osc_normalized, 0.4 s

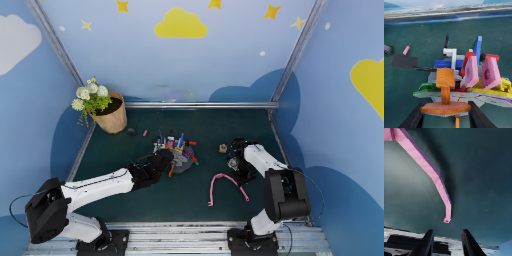R 216 -295 71, -16 -14 -98, 44 -90 5, 33. L 314 73 170, 83 -6 -55, -8 -100 0, 53. Camera -122 -54 889, 63 0 -77, 0 -100 0

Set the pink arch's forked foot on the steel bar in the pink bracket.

[0.006, -0.001, -0.014, 0.004, -0.003, 0.000, 0.30, -0.003, 0.000, 0.000, -0.003, 0.002, -0.006, 0.75]
